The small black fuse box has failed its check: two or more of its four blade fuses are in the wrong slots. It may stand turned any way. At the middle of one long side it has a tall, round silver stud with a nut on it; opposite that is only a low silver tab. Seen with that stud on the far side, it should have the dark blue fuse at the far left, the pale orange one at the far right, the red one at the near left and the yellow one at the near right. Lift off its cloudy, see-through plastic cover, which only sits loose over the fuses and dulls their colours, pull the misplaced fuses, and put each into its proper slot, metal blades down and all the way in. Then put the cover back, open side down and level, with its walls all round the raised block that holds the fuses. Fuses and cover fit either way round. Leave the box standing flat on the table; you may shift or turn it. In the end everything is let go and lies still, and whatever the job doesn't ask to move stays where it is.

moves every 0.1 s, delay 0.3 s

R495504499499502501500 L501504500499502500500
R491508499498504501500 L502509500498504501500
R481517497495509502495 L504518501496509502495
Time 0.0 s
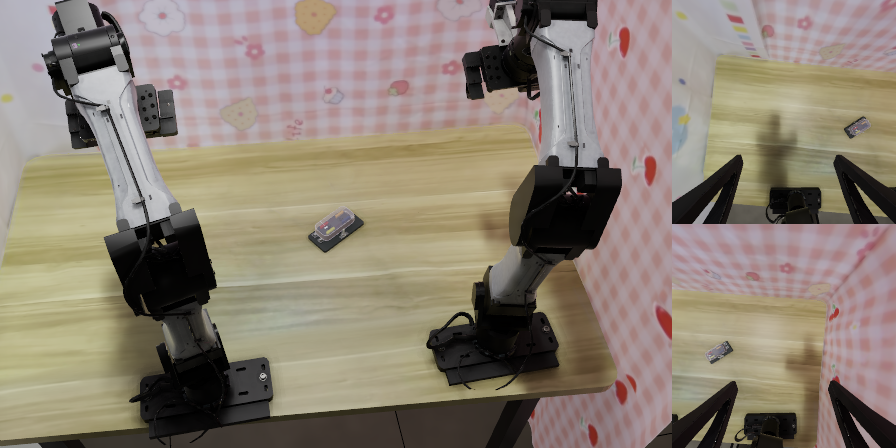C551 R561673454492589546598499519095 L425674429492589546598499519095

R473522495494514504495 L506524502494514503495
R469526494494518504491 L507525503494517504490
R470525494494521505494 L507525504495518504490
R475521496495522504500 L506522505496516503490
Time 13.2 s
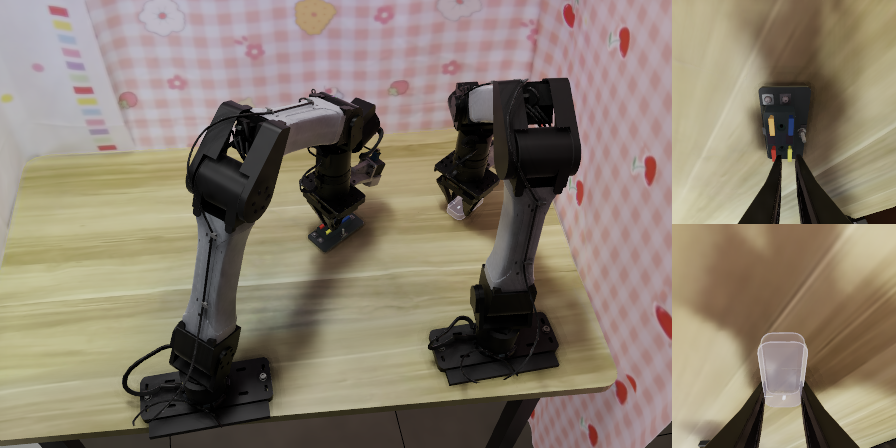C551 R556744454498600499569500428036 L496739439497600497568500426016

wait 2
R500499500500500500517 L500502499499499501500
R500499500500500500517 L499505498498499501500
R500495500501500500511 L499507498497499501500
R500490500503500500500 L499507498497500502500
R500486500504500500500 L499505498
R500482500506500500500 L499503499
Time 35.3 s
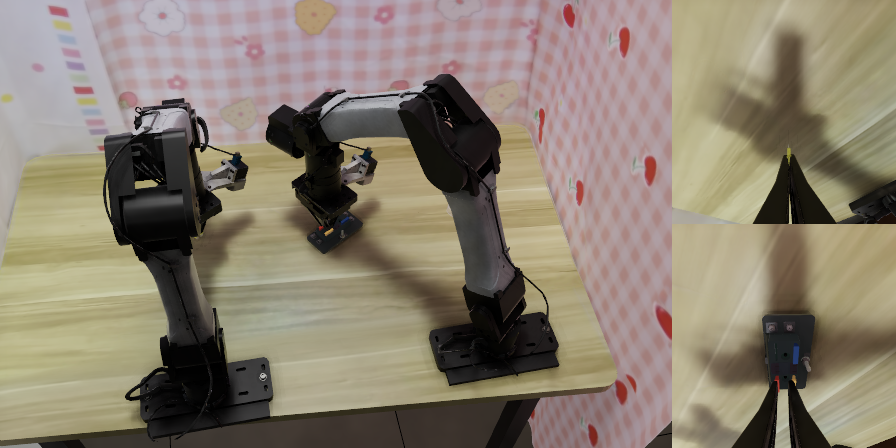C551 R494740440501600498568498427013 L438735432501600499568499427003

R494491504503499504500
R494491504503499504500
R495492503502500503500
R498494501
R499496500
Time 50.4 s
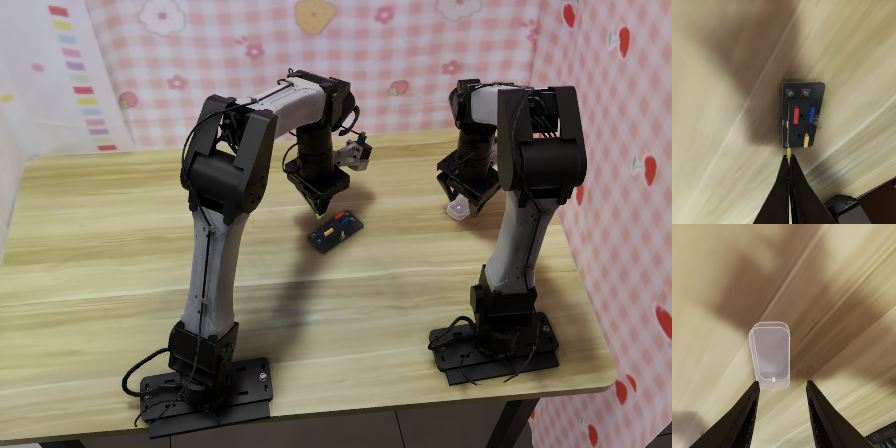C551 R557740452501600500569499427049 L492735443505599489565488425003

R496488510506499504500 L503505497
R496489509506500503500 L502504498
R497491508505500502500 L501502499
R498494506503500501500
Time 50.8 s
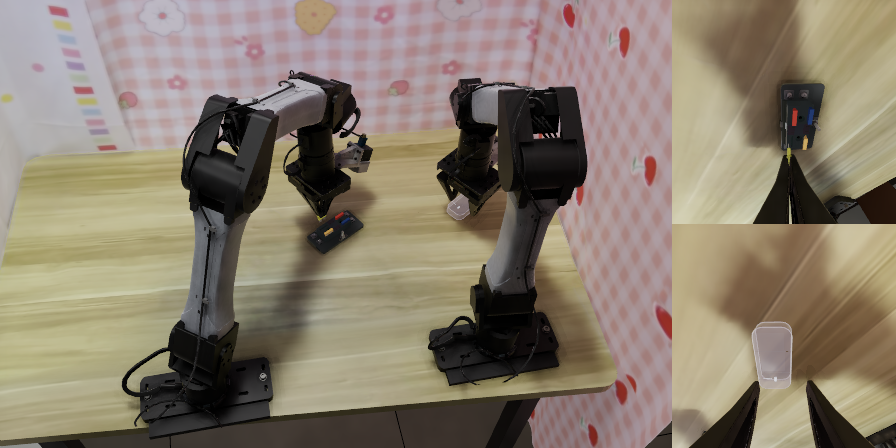C551 R557739452500600502569502428049 L492736442505599488565488425003

R499497504
R500498504
R500499503
hold
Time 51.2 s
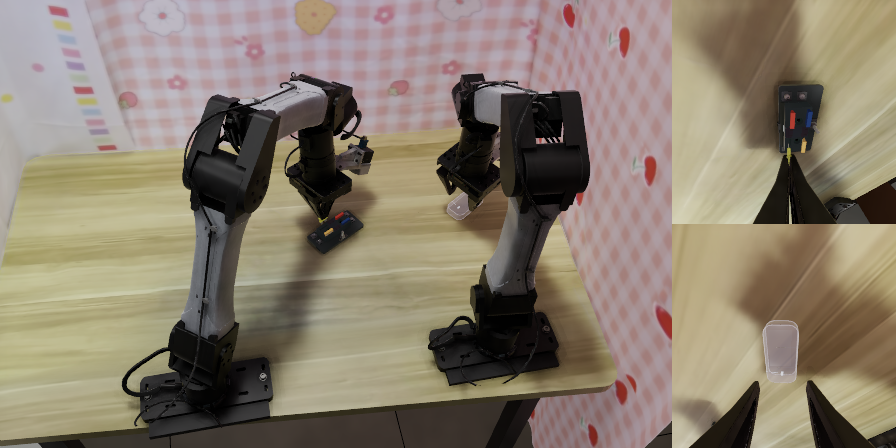C551 R556737454498600505569505428049 L493736442505599487565487426003

hold
hold
hold
L500501499
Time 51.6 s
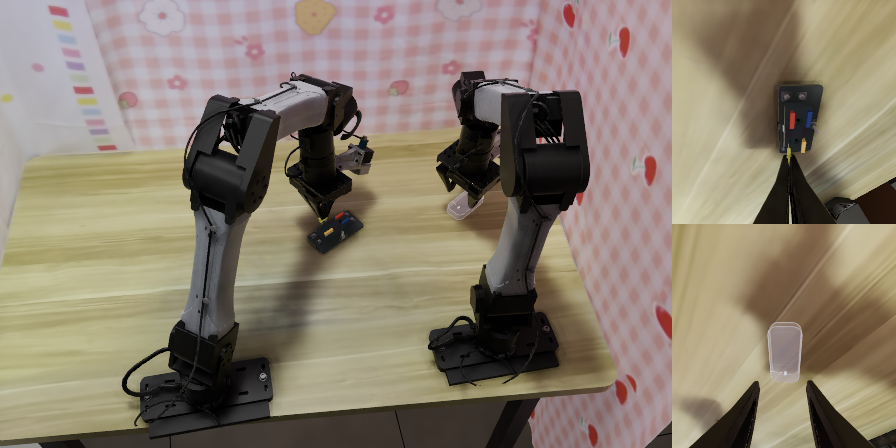C551 R556737454498600506569506428049 L493736442505599487565487425003

L500501498500501500500
L500502498499502500500
L501502498
hold
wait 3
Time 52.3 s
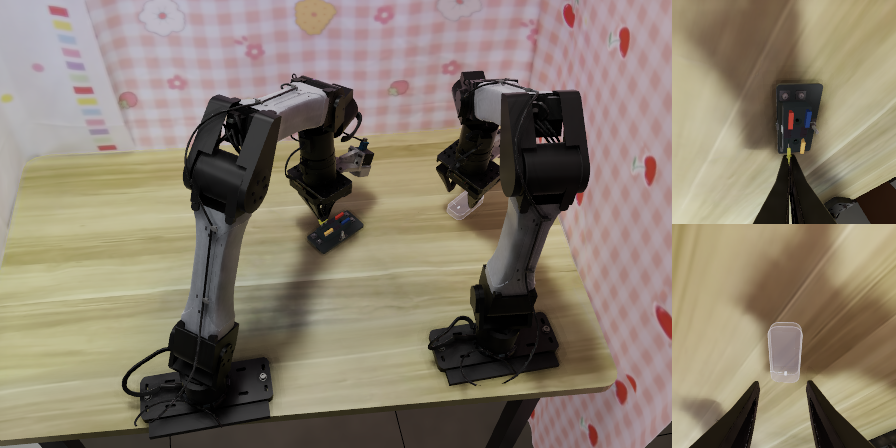C551 R556737454498600506569506428049 L493737441505599487565487425003

hold
hold
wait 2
L499503500499501501500
L499507499498500502500
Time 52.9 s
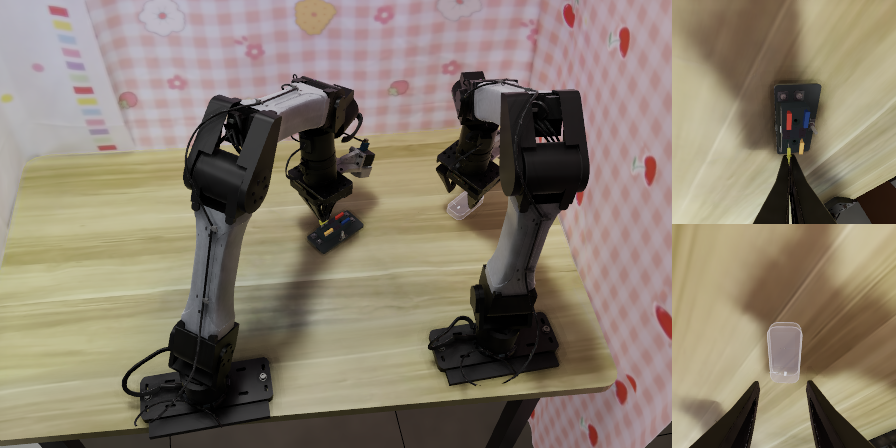C551 R556737454498600506569506428049 L493737441505599486565486425003

L499506499
L499504499
L499502500499500501500
hold
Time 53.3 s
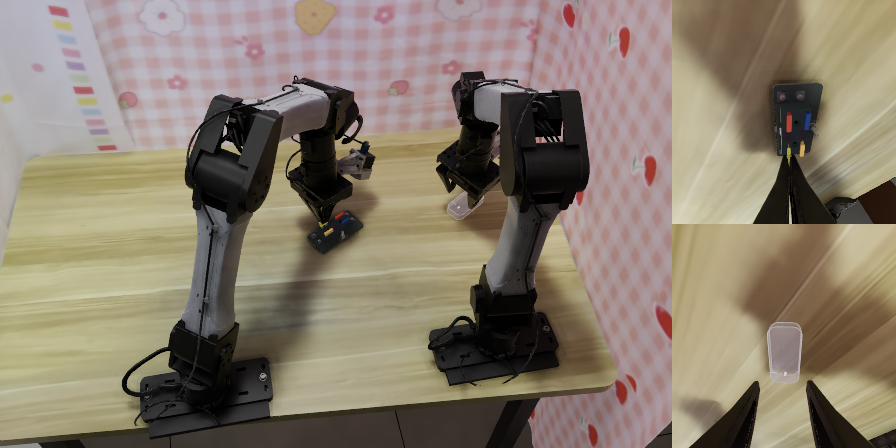C551 R556737454498600506569506428049 L493739440504599484564485425003

hold
hold
L500498501
L501498500
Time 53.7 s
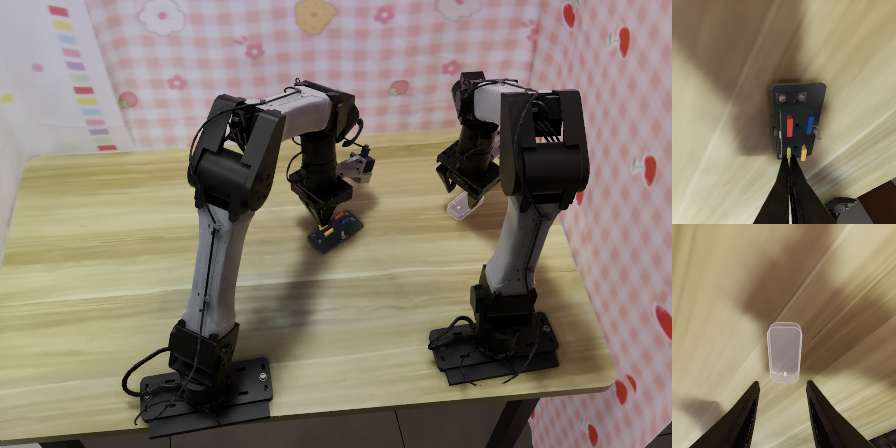C551 R556737454498600506569506428049 L493740440503599483564485425003

hold
L501499500
L501499499
L501501499
L501503499499500501500
L500504499
L500505498498499502500
L500503499
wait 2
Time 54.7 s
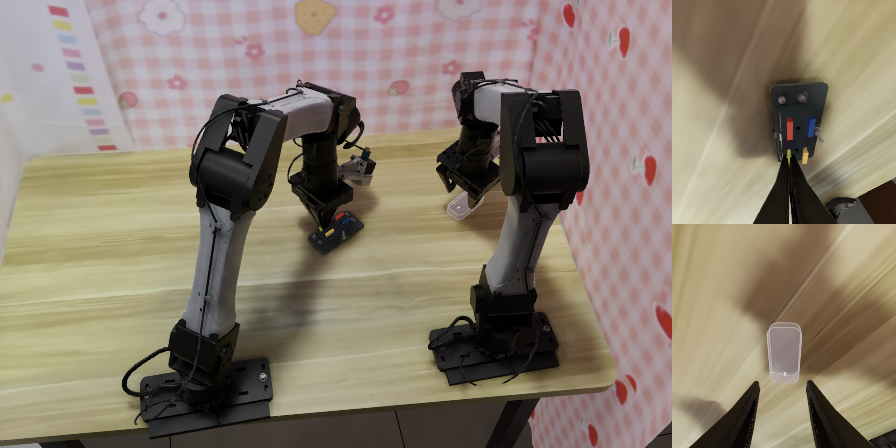C551 R556737454498600506569506428049 L493741440503598482564485425003

hold
R500505500499500500500 L500499500500499501514
R501510500497499500500 L500497500501499500509
R500514500496499500500 L499497500501499500505
R500515501496500500500 L498496503
R500514503497500500500 L498495503
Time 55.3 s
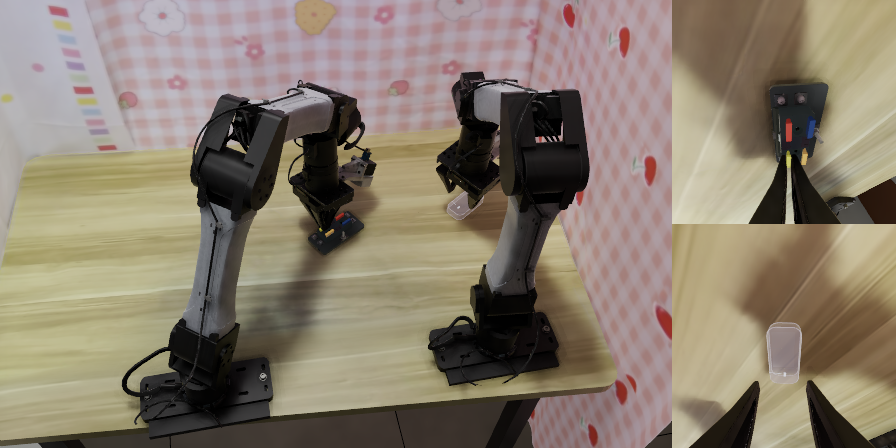C551 R556738454498600504569505428049 L494741439503598481564483425014

R500513504497500500500 L498494503503499500500
R500508504 L498487504505499499500
R500503503 L499481505506499498500
R500500503 L499471506509499496500
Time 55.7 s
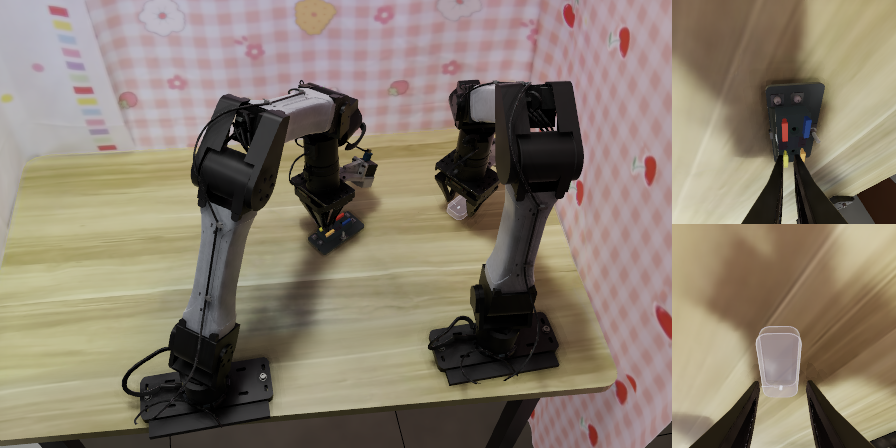C551 R556744453499600498569499428049 L493741439503598481564484425013

R500499503 L499461506512499495500
R500499503502500500495 L489457504511499496500
R500499502501500500495 L479459499508499497500
R500499502501500500490 L465471494504499500500
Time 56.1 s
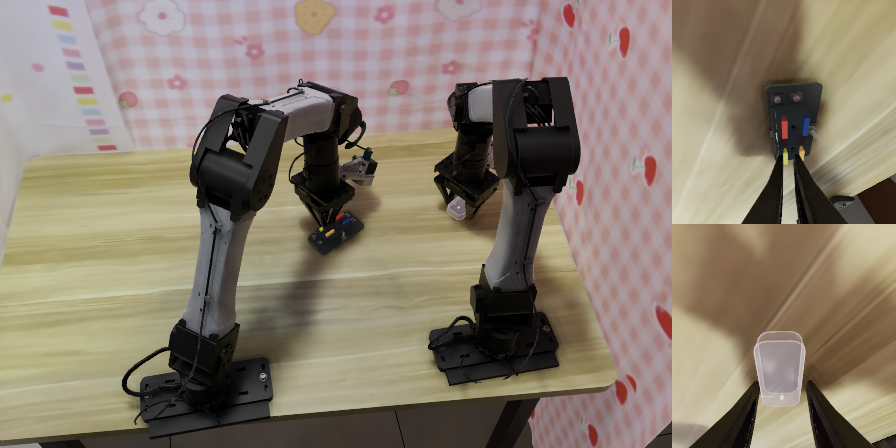C551 R556745454499600497569499428049 L494737440505599485563485424013

R500499501501500500490 L453480492501500502500
R500499501501500500490 L456485491501501503500
R500499500501500500490 L456489492503502503500
R500499500500500500490 L456491492506502502500
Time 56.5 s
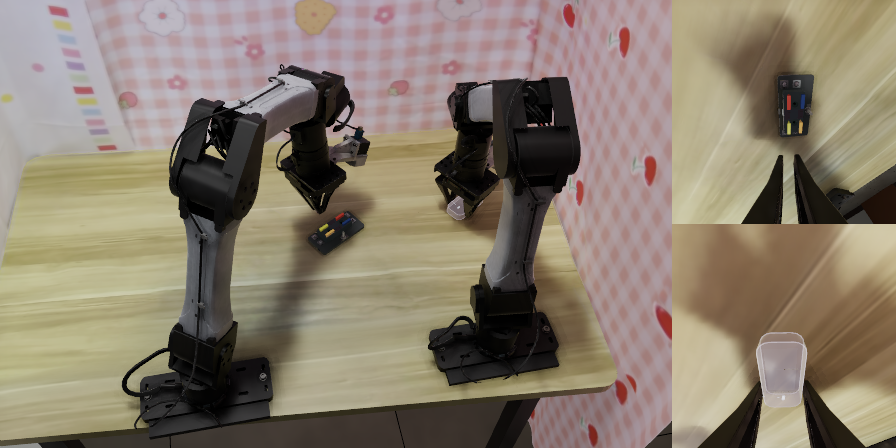C551 R556745454499600498569499428038 L487729440507599490565488425013

R500499500501500500495 L455493493507502502500
R500499500500500500495 L454494498509501502500
R500499500500500500495 L455496501511502502500
R500500500500500500505 L456498501511503502500
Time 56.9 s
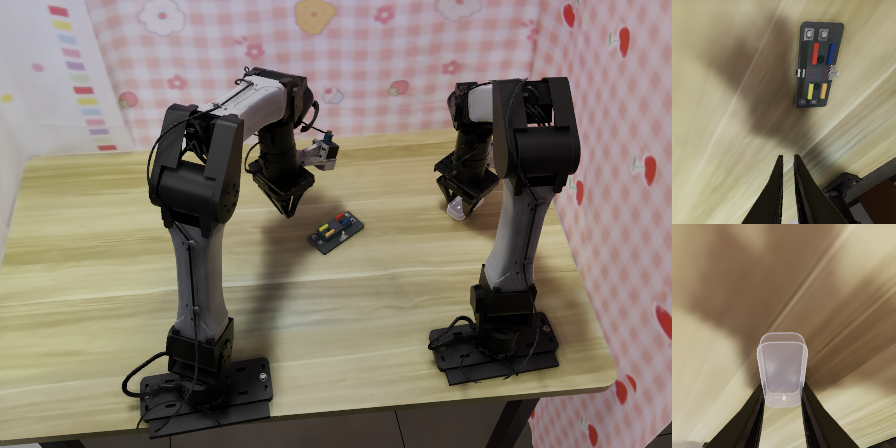C551 R556745454499600498569499428036 L473728436505599489566488426013

L456502501509503502500
L457504501508503503500
L456508500507503503500
R500488502505500500500 L455508499507503503500
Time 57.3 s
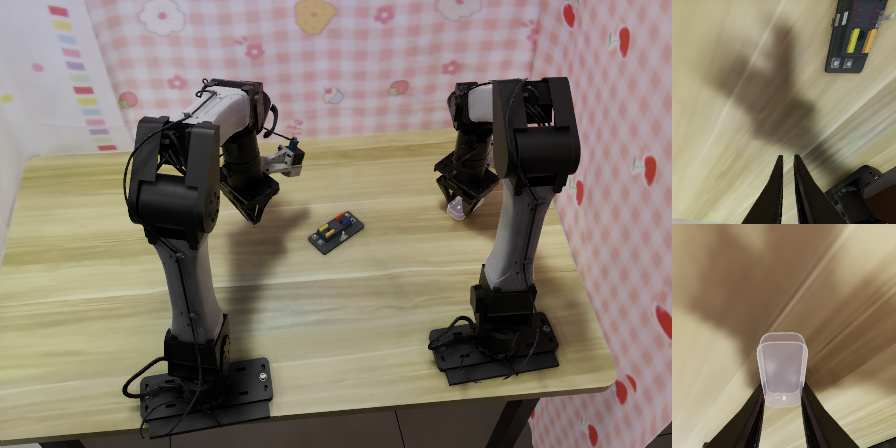C551 R556745454499600498569499428036 L459730434504600493567492426013

R500476504509499501500 L455506499507503502500
R500476504509500501500 L468501502507504502500
R500476499508500501500 L476498503507504502500
R500480493505500500500 L481497503507504502500
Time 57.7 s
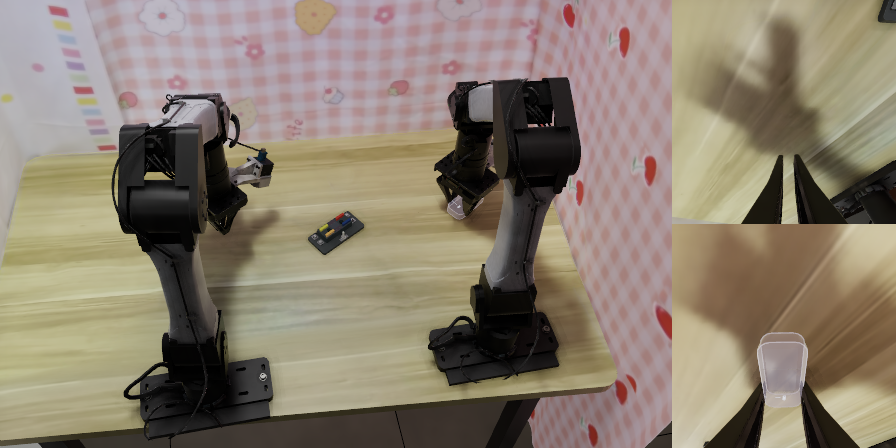C551 R556742455498600502569502428037 L446735431502600493568493427013

R486486487 L487496502506503502500
R471491483499500501500 L490495502505502502500
R468499482496500501500 L494493503505502502500
R464504481494502501500 L495493502505501502500
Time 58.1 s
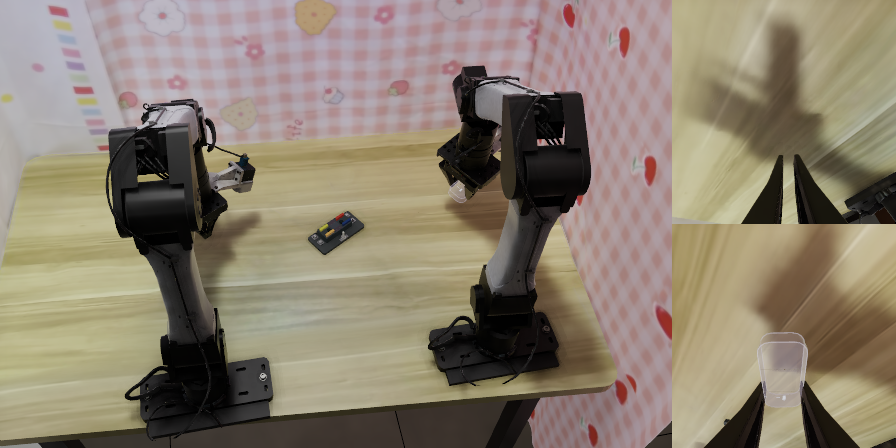C551 R556733457498599514569511428037 L440736431502600494566494425013

R464504483494505501500 L495493502505500501500
R459503484495505501500 L496493502505500501500
R457503486495505500500 L496494502504500501500
R458503488495506500500 L498497501
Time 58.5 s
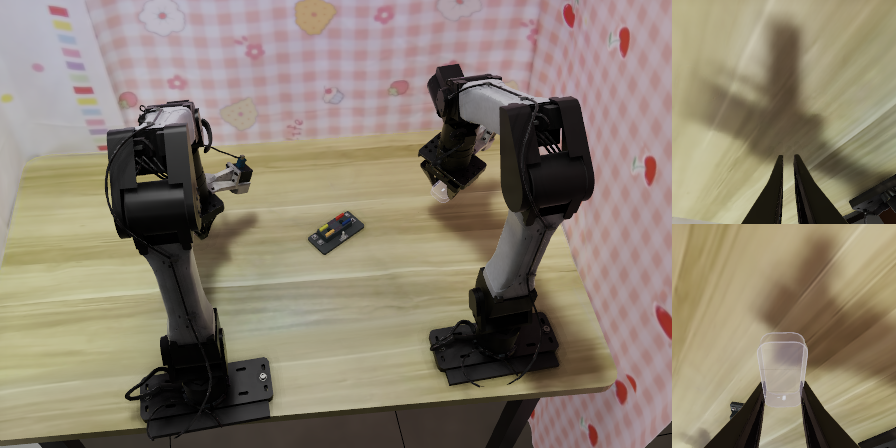C551 R544732453496599512571511430037 L439736431502600496565496424013

R458503488495506500500
R459503488495507500500
R459503487495506499500
R459503487495506499500
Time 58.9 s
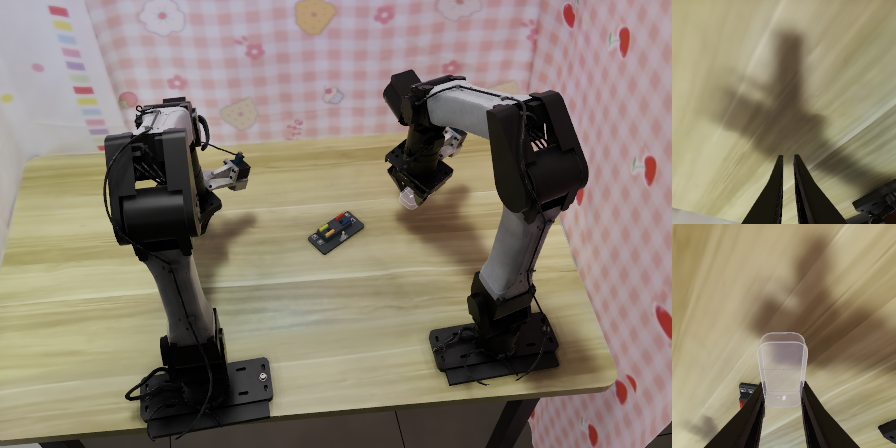C551 R529731449495599509571510430037 L438735432501600499565499424013

R460504486495506499500
R460504486495506499500
R463505487495506499500
R474505489495505498500
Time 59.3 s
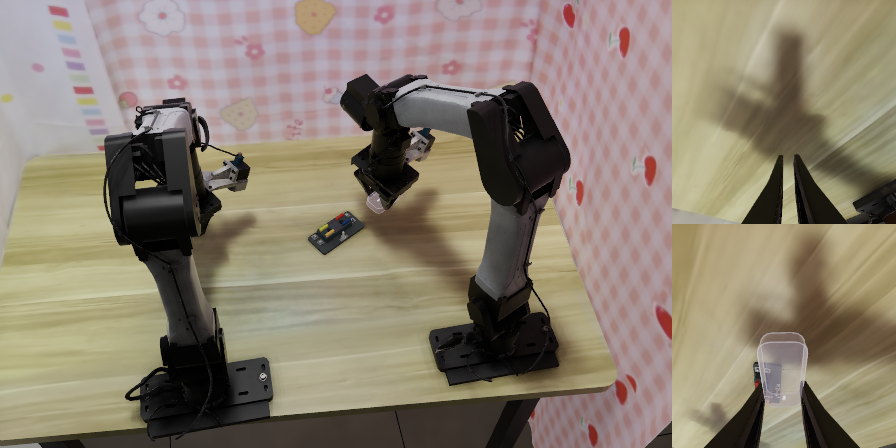C551 R514731446494600507570510429037 L438735432501600499565499424013

R480507488495505498500
R484508488495504498500
R483508487495503498500
R484508488496502498500
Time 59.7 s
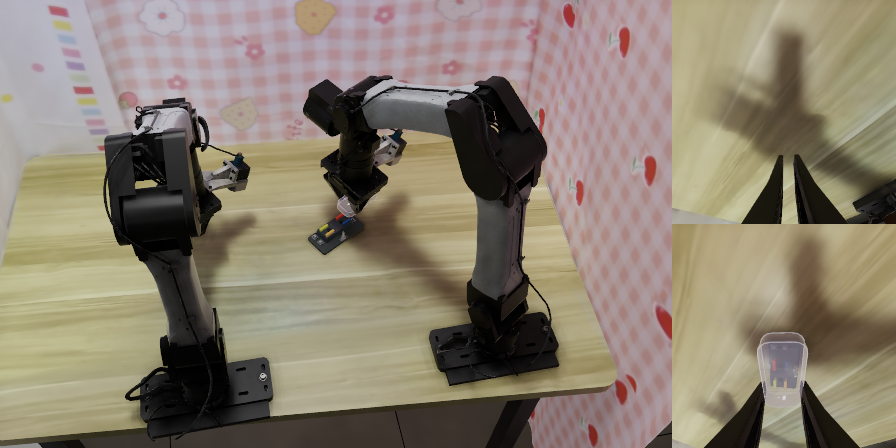C551 R503731444493600506568509427037 L438735432501600499565499424013

R487508489496502498500
R491507490496502498500
R493509491496502498500
R495510490496502498500
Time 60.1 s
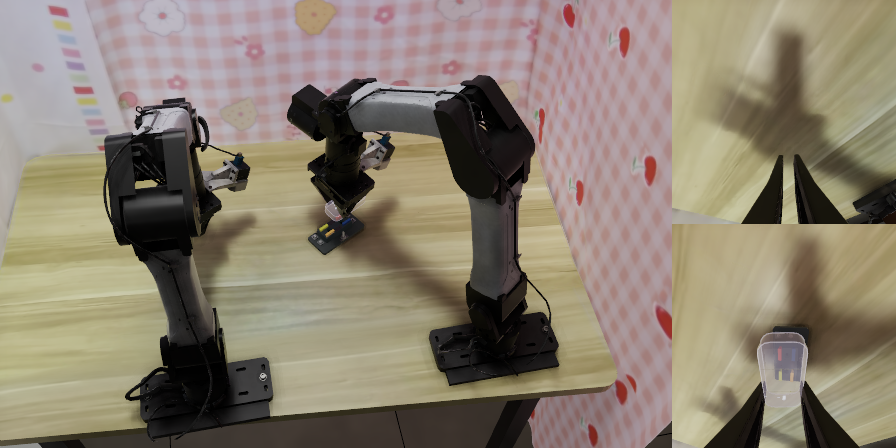C551 R498731442493600506567509426037 L438735432501600499565499424013

R495512489496501498500
R495513489496501498500
R496513490497501498500
R497512491497501498500
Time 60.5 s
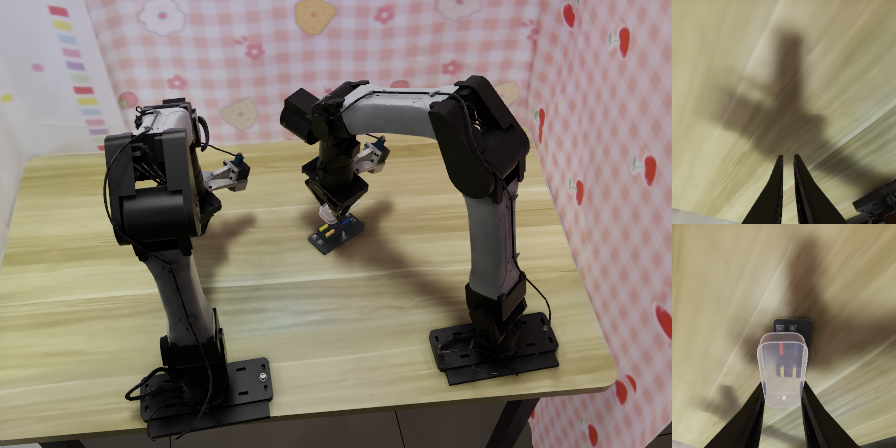C551 R496732441493600505566508425037 L438735432501600499565499424013

R499511492497501498500
R501511492496500498500
R502511493496500498500
R502511492496500497500
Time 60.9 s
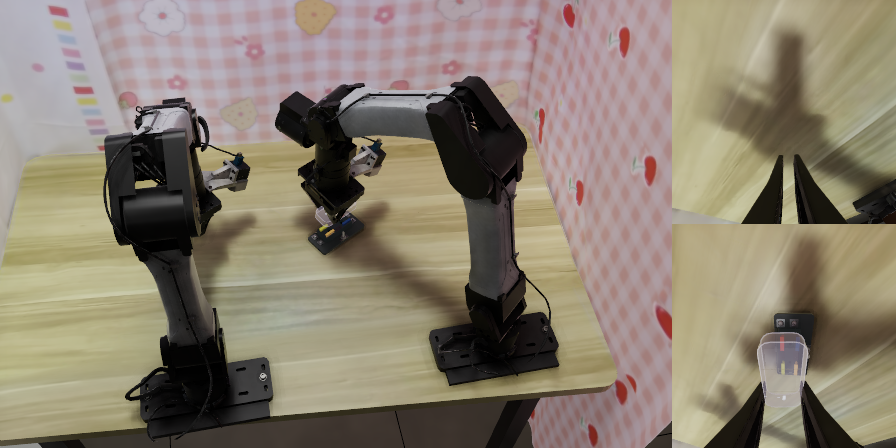C551 R495732440493600506566509425037 L438735432501600499565499424013

R502510493496500498500
R502507494497500498500
R501503496
R500501498
